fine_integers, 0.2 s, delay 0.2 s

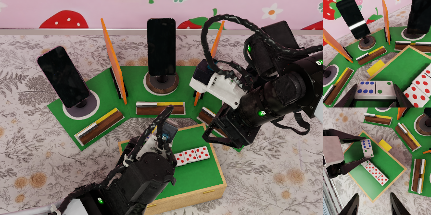R 301 -91 212, 9 54 -84, 83 -51 -24, 48. L 307 22 130, 86 -23 -46, -38 -88 -27, 53. Camera 6 7 759, 53 0 -85, 0 -100 0
30059,-9125,21199,-23429,-12081,-4719,4818,30668,2221,12961,-25561,7557,-16166,5344

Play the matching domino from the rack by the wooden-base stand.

30977,-2723,20050,-21144,-13240,-2477,4848,29076,3111,15989,-24264,7771,-18132,4264
